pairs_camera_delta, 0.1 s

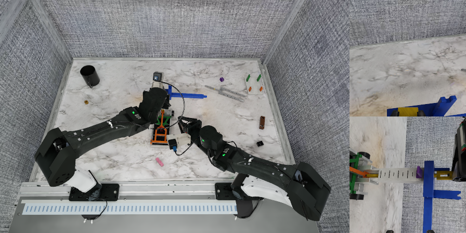R 25 19 841, -61 -55 58, -4 -70 -71, 28. L -58 -115 853, 16 -63 76, 98 16 -7, 15. Camera 923, 2 -48 -87

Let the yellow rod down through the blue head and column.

R: position x=+0 y=+0 z=+0 rotation rx=+0.1 ry=+0.0 rz=-0.1 | L: position x=+6 y=+1 z=-4 rotation rx=+0.0 ry=+4.2 rz=+8.4 grip=-15
